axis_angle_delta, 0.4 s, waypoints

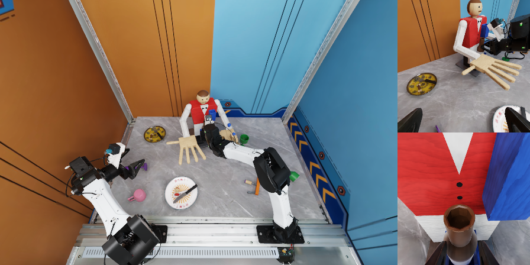R 514 16 167, 92 17 -36, 19 -98 2, 37. L 249 337 285, 80 -55 -25, -57 -82 0, 94. Camera -123 55 885, 64 1 -77, 0 -100 -1

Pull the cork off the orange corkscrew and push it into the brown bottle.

right position: -2.4 -0.5 3.9; rotation: 0.41 -0.88 -0.22 3.2; gripper: 3.7
left position: -0.1 0.0 -0.1; rotation: 0.72 0.59 -0.37 0.3
